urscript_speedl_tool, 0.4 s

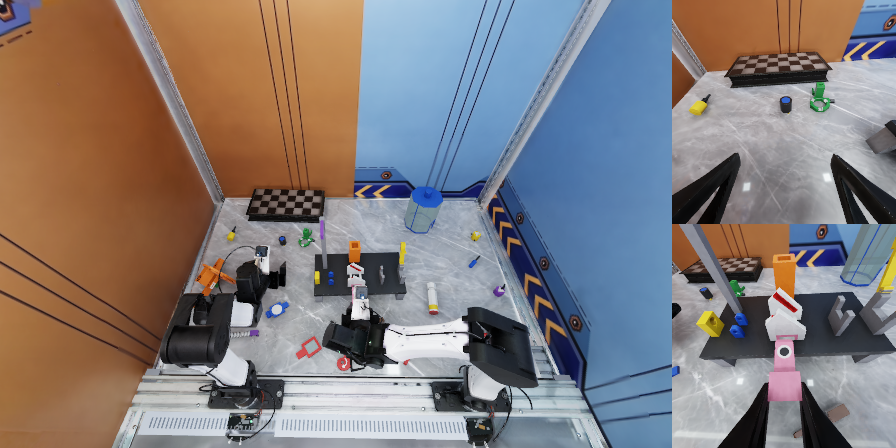R 58 802 346, -2 51 86, 100 3 1, 29. L -230 824 511, 12 39 91, 99 2 -13, 93. Camera 897, -1 77 64, 100 1 0

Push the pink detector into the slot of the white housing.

speedl(in_tool([0.001, 0.001, 0.005, 0.01, 0.00, 0.00]), a=5) # right
rq_move(255) # right
speedl(in_tool([0.000, 0.000, 0.000, 0.00, 0.00, 0.00]), a=5) # left
rq_move(0) # left
